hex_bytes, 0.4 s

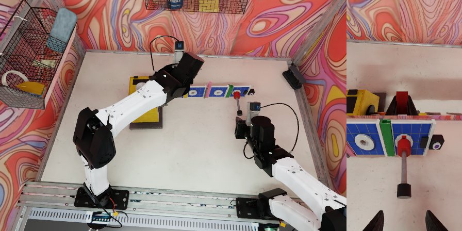R 279 741 386, -2 53 85, 100 2 1, 48. L 15 612 542, -3 51 86, 100 2 3, 11. Camera 853, 0 88 48, 100 0 0

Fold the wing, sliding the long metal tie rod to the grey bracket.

8008008008008008007828028018028017FE7FEFFF
